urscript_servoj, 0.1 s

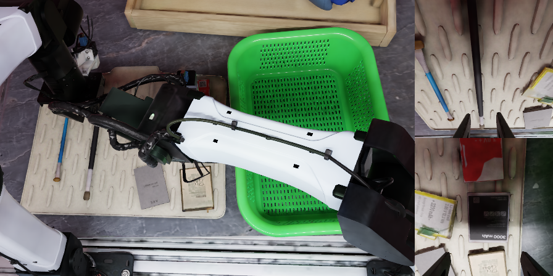R joints 66 128 110 -66 14 66, 226 99 72, 28 -1 -96, -1 -100 1, 76. L joints -1 103 76 -73 0 1, 283 301 74, -18 0 -98, -2 -100 1, 29. Camera 7 11 705, 34 9 -94, 3 -100 -8
servoj([1.1500, 2.2286, 1.9211, -1.1476, 0.2403, 1.1487]) # right
rq_move(51) # right
servoj([-0.0135, 1.8048, 1.3234, -1.2739, -0.0022, 0.0152]) # left
rq_move(176) # left

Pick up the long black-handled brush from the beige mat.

servoj([1.1440, 2.2276, 1.9027, -1.1399, 0.2312, 1.1415]) # right
rq_move(52) # right
servoj([-0.0161, 1.8249, 1.3323, -1.3032, -0.0089, -0.0056]) # left
rq_move(174) # left
